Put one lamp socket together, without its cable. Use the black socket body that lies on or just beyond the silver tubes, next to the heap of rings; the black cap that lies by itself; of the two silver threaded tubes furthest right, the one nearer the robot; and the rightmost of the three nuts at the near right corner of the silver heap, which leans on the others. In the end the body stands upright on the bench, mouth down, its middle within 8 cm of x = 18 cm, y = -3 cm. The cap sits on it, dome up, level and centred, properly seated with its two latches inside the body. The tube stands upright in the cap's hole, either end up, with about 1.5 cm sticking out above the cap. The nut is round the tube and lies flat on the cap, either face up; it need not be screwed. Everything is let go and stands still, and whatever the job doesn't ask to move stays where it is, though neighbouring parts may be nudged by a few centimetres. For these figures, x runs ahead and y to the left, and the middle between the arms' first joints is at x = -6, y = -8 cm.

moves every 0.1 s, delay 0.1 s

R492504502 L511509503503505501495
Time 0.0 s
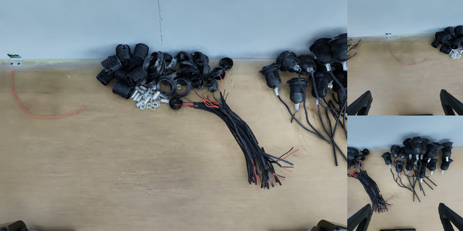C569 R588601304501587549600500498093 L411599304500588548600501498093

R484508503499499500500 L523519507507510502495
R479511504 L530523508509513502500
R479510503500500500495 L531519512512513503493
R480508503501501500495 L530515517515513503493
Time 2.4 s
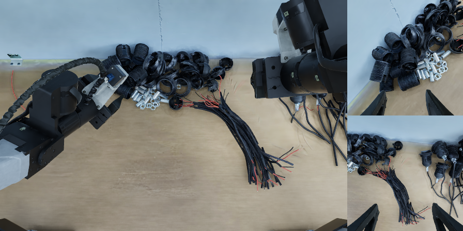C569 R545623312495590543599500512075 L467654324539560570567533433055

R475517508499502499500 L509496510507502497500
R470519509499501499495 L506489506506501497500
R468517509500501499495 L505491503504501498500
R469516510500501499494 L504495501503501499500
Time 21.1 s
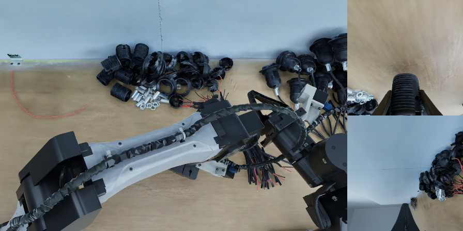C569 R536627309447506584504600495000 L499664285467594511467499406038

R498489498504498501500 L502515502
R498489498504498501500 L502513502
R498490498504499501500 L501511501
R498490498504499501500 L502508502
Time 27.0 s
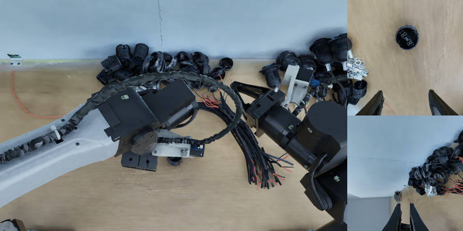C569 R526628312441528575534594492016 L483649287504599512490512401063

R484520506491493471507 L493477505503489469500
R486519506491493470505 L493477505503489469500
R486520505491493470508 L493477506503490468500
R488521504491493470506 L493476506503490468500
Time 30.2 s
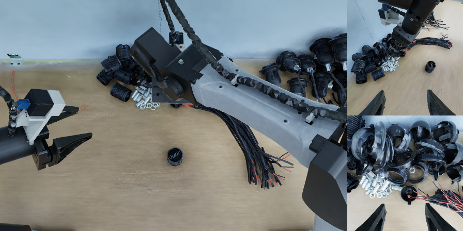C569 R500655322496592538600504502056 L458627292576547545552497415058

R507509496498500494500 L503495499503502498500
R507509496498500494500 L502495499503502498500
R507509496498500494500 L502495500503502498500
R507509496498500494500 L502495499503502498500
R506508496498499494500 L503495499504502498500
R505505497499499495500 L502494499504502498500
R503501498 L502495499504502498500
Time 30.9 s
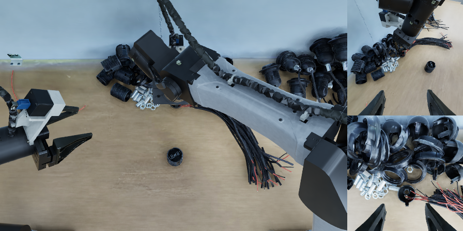C569 R501658321500593537600500502056 L459627292576547545552497414058

R502499499 L502496499503502498500
R502499499 L502496500503502498500
R501499499 L502496500503502498500
L502495499503501498500
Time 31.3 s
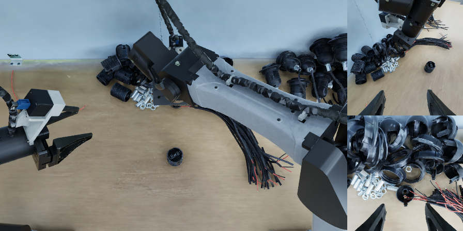C569 R501658321500593537600499502056 L459627292576547544551497414058

L502495499504501498500
L502495500504501498500
L502496500503501499500
L502496500503501499500
L501496500503501499500
L501496500503501499500
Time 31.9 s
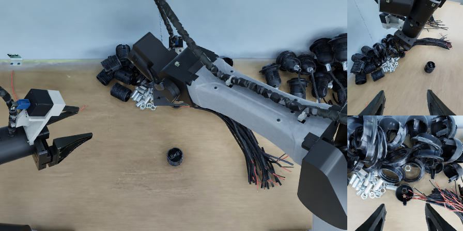C569 R502658321501593537600498502056 L459627292577547544551497414058

L501496500503501499500
L502496500503501499500
R499509501 L501496500503501499500
R498518501 L501496500503501499500
R499522500 L501496500503501499500
R500526499 L502496500503501499500
R500523499 L502496500503501499500
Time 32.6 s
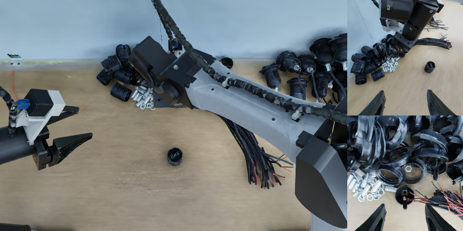C569 R501661321501593537600497503056 L459627292577547544551497414058

R499519501 L501496500503501499500
R499513501 L501496500503501499500
R499512501 L501496500503501499500
R500512500 L501496500503501499500
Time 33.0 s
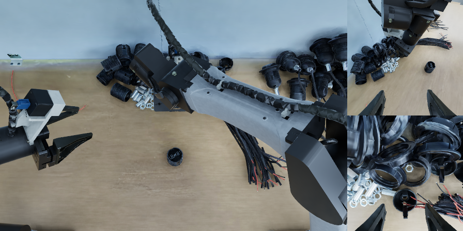C569 R501666321501593537600498503056 L459627292577547544551497414058

R501514499 L501496500503501499500
R501516499 L502496500503501499500
R501516499 L502496499503501499500
R501513499 L501496500503501499500
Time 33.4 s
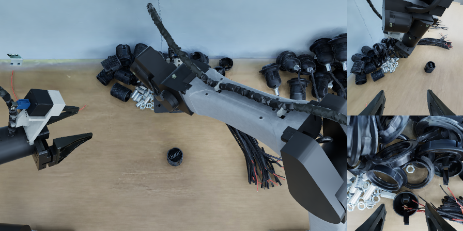C569 R501669321501593537600498503056 L459627292577547544551497414058

R501509499 L501496500503501499500
R501506499 L501496500503501499500
R501505498 L502496500503501499500
R502506498 L501497500503501499500
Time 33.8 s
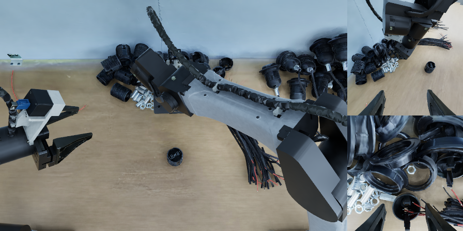C569 R501670321501593537600498503056 L459627292577546545551497414058

R502506498 L501496500503501499500
R502506498 L501497500503501499500
R502505498 L502497500503501499500
R502505498 L502497500503501499500
R502506498 L501497500503501499500
R502505498 L501497500
R502505498 L501497499
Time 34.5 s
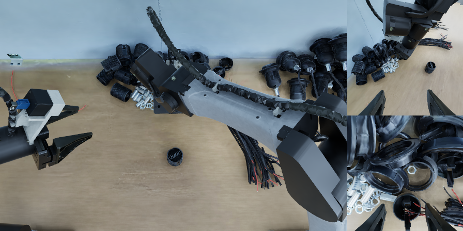C569 R501670321501593537600498503056 L459627292577546545551498414058

R502506498 L501497499
R502505498 L501497499
R502505498 L501497499
R502506498 L502498499
R502506498 L501497499
R502505498 L501498499
R502505498 L501497500
R502505498 L502498499
R502506498 L501497499
R502506498 L501497499
R502505498 L501498499
R502504498 L502497499
R502504498 L501498499
R502504499 L501498499
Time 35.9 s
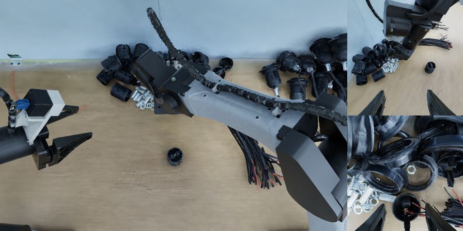C569 R501670321501593537600498503056 L459627292577546545551498414058

R501503499 L501498500
R501503499 L502498499
R501503499 L501498499
R501503499 L501498500
R501503499 L501498499
R501503499 L502498499
R501502499 L501498499
L501498500
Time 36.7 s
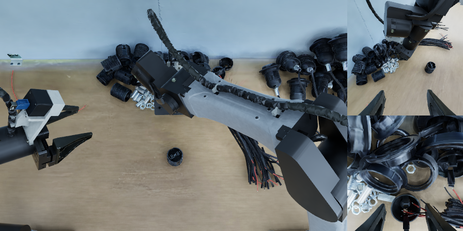C569 R501671321501593537600498503056 L459627292577546545551498414058

L501498500
L502498499
R500500500500501501495 L501498499
R500500500500501501495 L501498499
R500500500500500500491 L501498500
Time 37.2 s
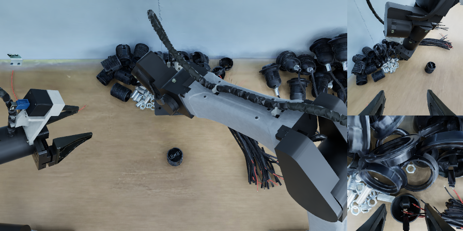C569 R501671321501593537600498503051 L459627292577546545551498414058

R500499500500500500491 L502498499
R500499500500500501491 L501498499
R500499500500500501491 L501498499
R500499500500500500491 L501498500
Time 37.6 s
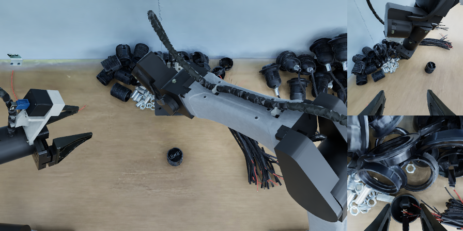C569 R502672320501593537600498503038 L459627292577546545551498414058

R499498500500500501491 L502498499
R499497501500501501491 L501498499
R499498501500501501495 L501498500
R499498501500500501495 L501498500
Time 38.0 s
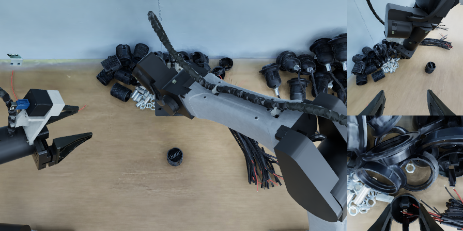C569 R502672320501593537600498503037 L459627292577546545551498414058

R499498501500500501495 L501498499
R499497501500500501506 L501497499
R499497501 L501498499
R499497501 L502498499
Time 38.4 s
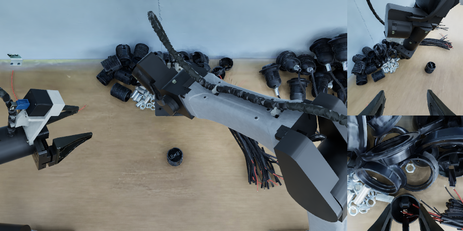C569 R502672320501593537600498503037 L459627292577546545551498414058

R499498500 L502498499
R499497501 L502498499
R499498501 L501498500
R499498500 L501498500
R499498501 L501497500
R499498501 L501497499
R499498501 L501498499
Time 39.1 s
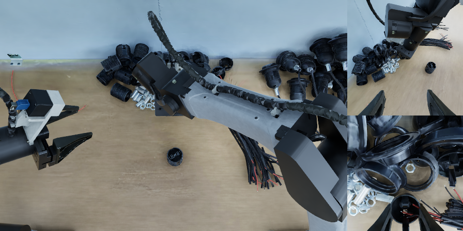C569 R502672320501593537600498503037 L459627292577546545551498414058

R499498501 L501498499
R499497501 L501498499
R499498501 L501498499
R500478500 L501498499
R500458500 L501498499
R505447500501502505500 L502498499
R511441498503503509500 L502498499
R520447493505505516500 L501498499
R527457491506507521500 L501498499
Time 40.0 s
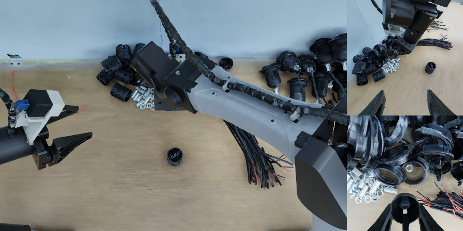C569 R502661320498592538600501502037 L459627292577546545551499414058

R531469491506508525500 L501498499
R526472495508509528500 L501498499
R520470498510508530500 L501498499
R516466500512508532500 L501498499
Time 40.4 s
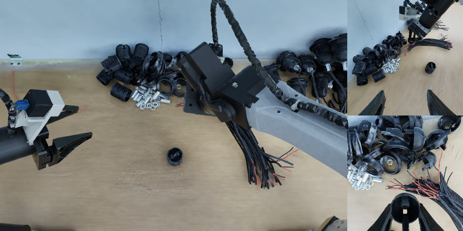C569 R517654315484589543597522492037 L459627292577546545551499414058

R516464501513507532500 L501498499
R517464501513507532500 L501498499
R517464501513506532500 L501498499
R517464500513506532500 L502498499
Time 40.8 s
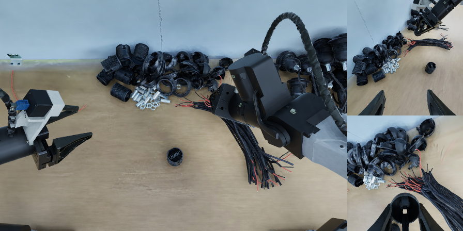C569 R526649313469580552588544486037 L459627292577546545551499414058

R516463499513506532500 L501498499
R515462498513505531500
R508461498513504531500
R504462497513504531500
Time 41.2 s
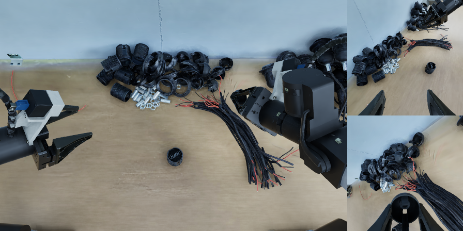C569 R536643311455563564569570481037 L459626292577545545551499414058

R498464497514504531500
R496465498514505531500
R494463499514505531500
R495460500515506531500
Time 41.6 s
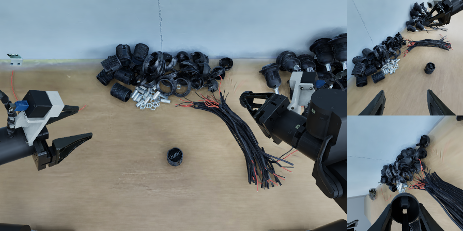C569 R537639309446545571547586481037 L459626292577545545551499414058

R496457500516507531500
R496456499517507530500
R497455499517508530500
R498454498517509530500
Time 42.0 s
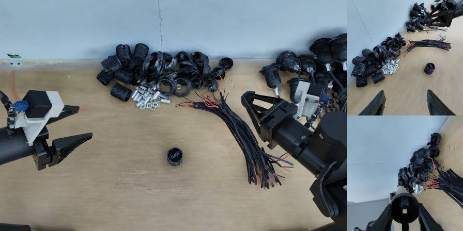C569 R536635308444526578522596484037 L459626292578544545551499414058

R499458500515507523500
R501462501513505516500
R503467502511503511500
R502475501509501507500
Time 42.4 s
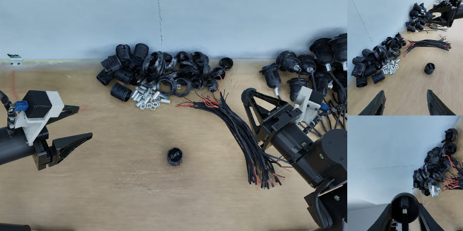C569 R536629308446512583506599490037 L459626292578544545550499414058

R501481499507500505500
R500484499506500504500
R500486499505500503500
R501486499506500503500
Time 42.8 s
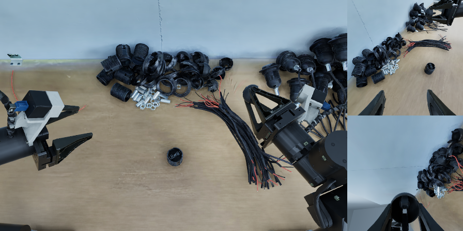C569 R536628308446509584504600491037 L459626292578544545550499414058

R500486499506500502500
R500486499505500502500
R500487499505500502500
R500487498505499502500
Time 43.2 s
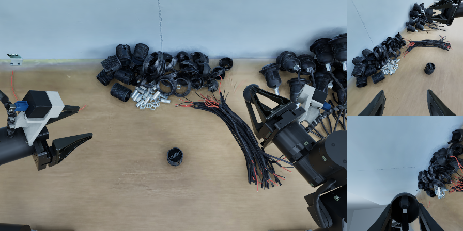C569 R536628309446509584504600492037 L459626292578544545550499414058

R500487498505499502500
R499487498505499502500
R499487498505499502500
R500487498505499502500
R500487498505499502500
R486486492505492502500 L508499500501505495500
R472485486505484502500 L515498499502511491500
R460484481505478502500 L522496499503515487500
R454481479505474502500 L525493499504518485500
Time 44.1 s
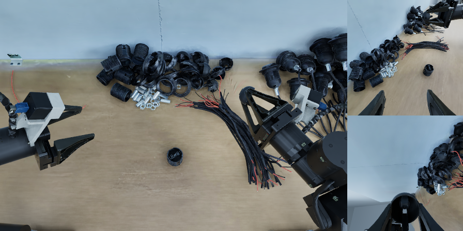C569 R531629306439511578505599490037 L462626292583539541545498411058

R453475479507473503500 L526489498505519484500
R452469479508473505500 L527486497506520483500
R452470478509473505500 L527485496506520483500
R453471477509472505500 L527484495507520482500
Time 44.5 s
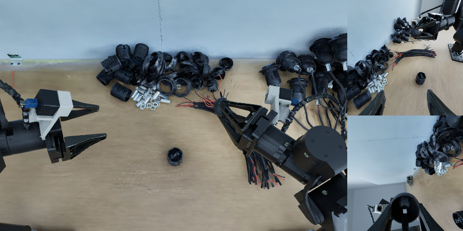C569 R517629299421513561507599489037 L469627292593526525528494404058

R455473479509475505500 L525485496507519483500
R459474481509479505500 L523487496506517484500
R467476483509483505500 L518486497507514487500
R474479488509489505500 L517488497507511490500
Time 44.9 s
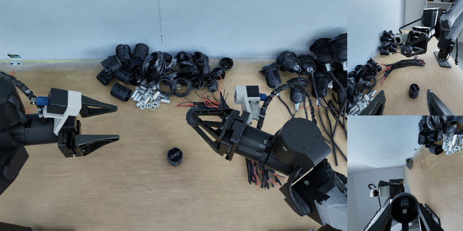C569 R505629294410513543509599489037 L476627292599511510511493401058

R478481492509494505500 L517490498506507493500
R480482494509496505500 L516495498504505495500
R484480498509498506500 L514498499503503496500
R488478501510500506500 L511500501502502497500
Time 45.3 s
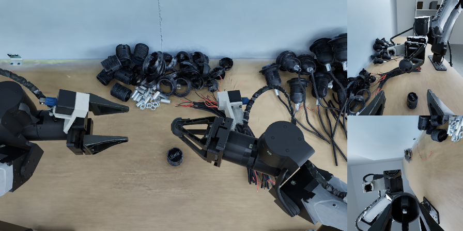C569 R499631290408513537510599489037 L480626291600505503503497400058

R489477502509500506500 L510500501
R489477502509500506500 L510501502
R488479502509500506500 L510502502500500498500
R489480502508500506500 L509505503
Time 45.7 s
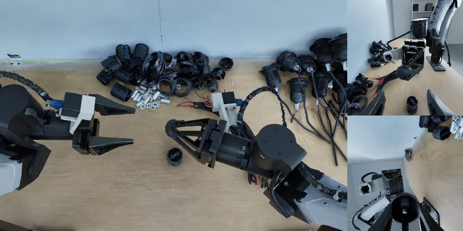C569 R496632289408512537509599491037 L483626290600503499499500400058

R492479502508500506500 L507504504
R495476503508500506500 L505500504
R496475503508500506500 L503499504
R496477502507500505500 L503501505498497500500
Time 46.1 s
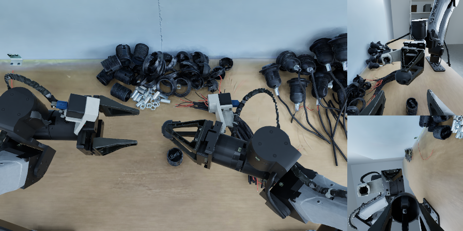C569 R495632289408512538509599491037 L484627290600502498498500400058

R496478502507500505500 L503501505498497500500
R496478501507499505500 L503502505498498500500
R496478501507499505500 L503502504497498500500
R496478501507499505500 L503502504497498500500
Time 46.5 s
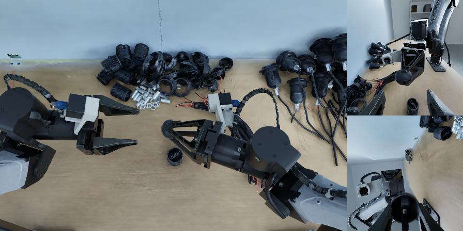C569 R495632290408512538509599491037 L484627290600502498498501400058

R496478501507499505500 L503502504497498500500
R496478501507499505500 L503502504498498500500
R496478501507499505500 L503502504497498500500
R497480501506499505500 L503502504497498501500
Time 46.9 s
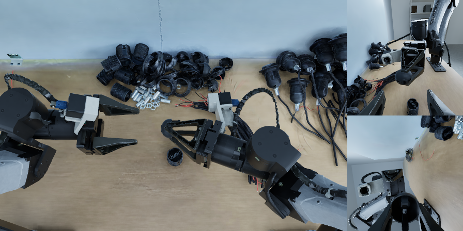C569 R495631290408510538508599493037 L485627290600501498498501400058

R498485500505499503500 L502503504497498501500
R499491499503499502500 L502503504497498501500
R500494499 L503502504498498500500
R500495499 L503501504
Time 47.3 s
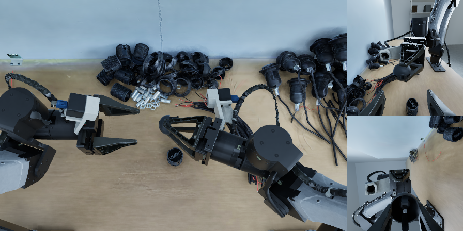C569 R494628290408507538505600496037 L485627290600502498498500400058

R500495498 L502501504
R500495498 L502502503498498500500
R500495499 L503502503498498501500
R500496498 L503502503497498501500
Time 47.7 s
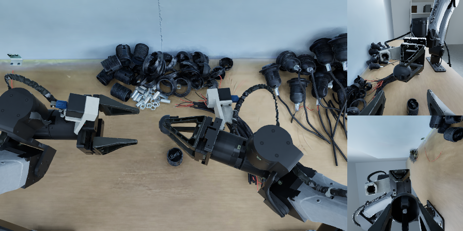C569 R494628290408506538505600496037 L485627290600501498498501400058

R500496498 L502502504497498501500
R500496499 L503501504498498500500
R500496499 L503501504
R500496498 L502501504
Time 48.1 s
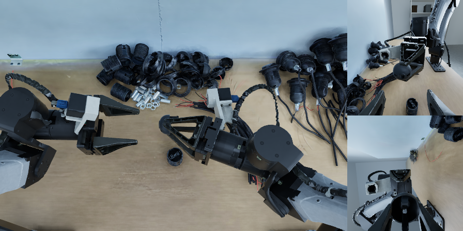C569 R494628290408506538505600496037 L485627290600502498498500400058

R500496498 L502501504
R500496498 L503502504498498500500
R500496498 L503502503497498501500
R500496499 L514504504497498501500
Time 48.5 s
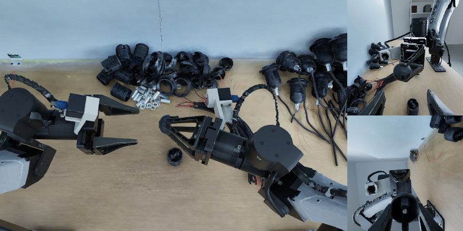C569 R494628290408506538505600496037 L485627290600501498498501400058

R500496498 L523506505497498501500
R500496499 L525506506498497500500
R500496499 L524504511499496500500
R500496499 L520499512500495499500
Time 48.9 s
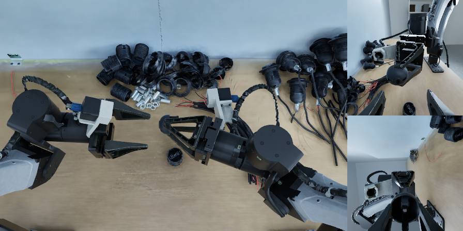C569 R494628290408506538505600496037 L491630289600503496496497400058

R500496499 L519496512501495499500
R500496499 L515496510501495499500
R500496499 L513497510500495500500
R500497499 L513498510500496500500
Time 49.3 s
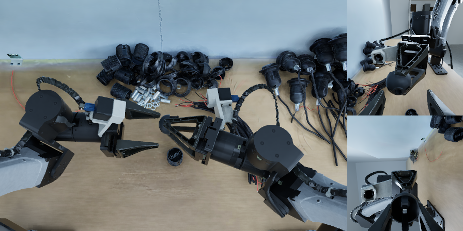C569 R494628290408506538505600497037 L495629289600502497497499400058

R500497499 L513498509500496500500
R500497499 L514500509499497500500
R500497499 L513501508499497500500
R500497499 L511500508499497500500
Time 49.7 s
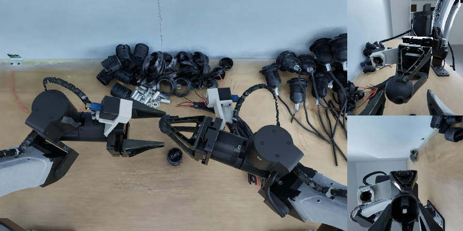C569 R494628290408506538505600497037 L497629290600502497497499400058

R500497499 L507499508499496500500
R500497499 L505497508500496500500
R500498499 L505497508500497500500
L505497507
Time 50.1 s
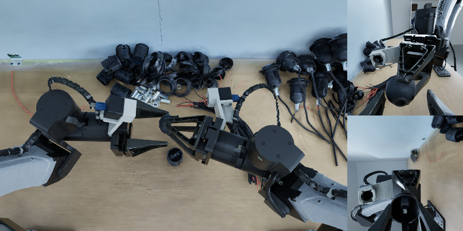C569 R494627290408505538504600497037 L498630290600503498498498400058

L505497506
L505498506
L504498506
L504498506
L504498506
L504498506
L504498506
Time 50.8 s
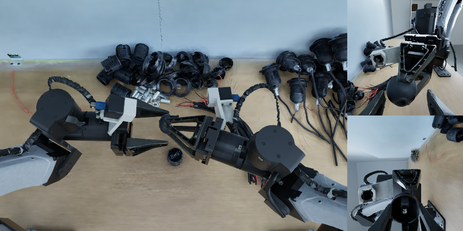C569 R494627290408505538504600497037 L499629290600503498498499400058

L504499505
L503500503
L502502502
L501502501
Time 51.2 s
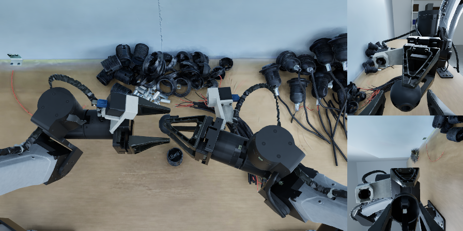C569 R494627290408505538504600497037 L499629291600502500500499400058

L501502501
L501502501
L501502501
L501502501
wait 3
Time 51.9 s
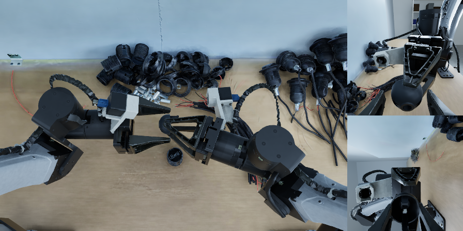C569 R494627290408505538504600497037 L499629292600503500500498400058

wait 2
L499497499
L498494498
L498494498
L498493498
L499493499
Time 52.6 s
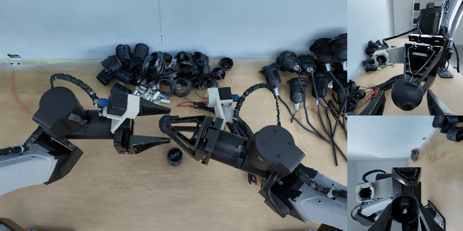C569 R494627290408505538504600497037 L499629292600504500500497400058

L499494499
L499495499
L499496499
L499496499
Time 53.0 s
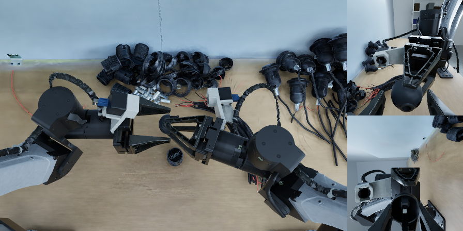C569 R494627290408505538504600497037 L499629291600503500500497400058

L499496499
L499496499
L499496499
L499498500
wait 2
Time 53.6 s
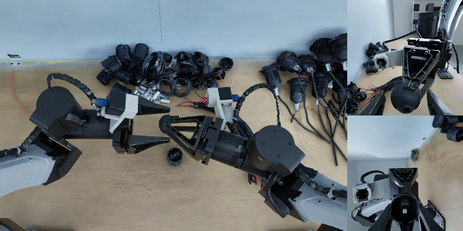C569 R494627290408505538504600497037 L499628291600503500500498400058

hold
L499500500
hold
L499500500500500500495
L499500499500500500495
L499499499500500500491
L499499499500500500491
L499500500500500500491
